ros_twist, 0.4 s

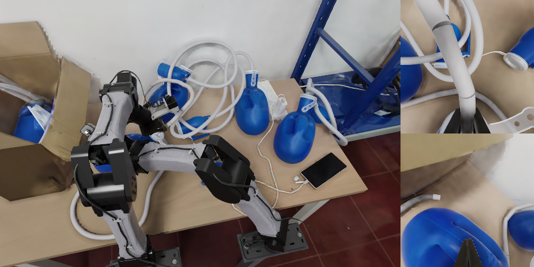R 382 270 147, 79 36 -51, 58 -72 39, 0. L 394 91 164, 17 -52 -84, -98 -21 -7, 15. Camera -117 56 793, 59 -11 -80, -19 -98 0

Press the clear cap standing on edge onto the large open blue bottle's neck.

right_twist: {linear: {x: 0.000, y: 0.001, z: -0.002}, angular: {x: 0.01, y: 0.01, z: 0.00}}
right_gripper: {position: 0.000}
left_twist: {linear: {x: -0.003, y: 0.019, z: -0.015}, angular: {x: 0.08, y: 0.03, z: 0.03}}
left_gripper: {position: 0.000}
